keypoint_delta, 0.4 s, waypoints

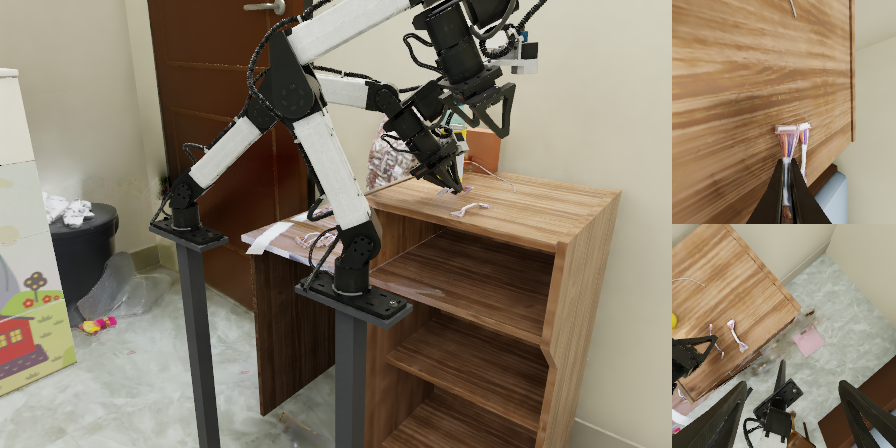R 243 129 809, 48 88 9, 19 0 -98, 94. L 255 296 1024, 63 76 -19, 52 -59 -62, 7. Camera 523, 0 35 94, 100 0 0

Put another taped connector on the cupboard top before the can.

R500500500 L502510495505498510510492503
